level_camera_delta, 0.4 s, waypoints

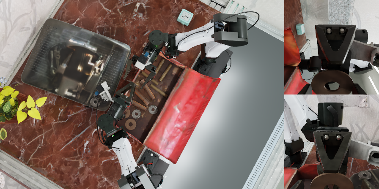R -35 1061 171, -51 0 -86, -86 0 51, 74. L -43 1065 154, 52 1 86, -1 -100 1, 51. Camera 1292, 0 99 11, 100 0 0

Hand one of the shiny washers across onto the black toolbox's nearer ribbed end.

R500500500500500500466 L500500500500500500489
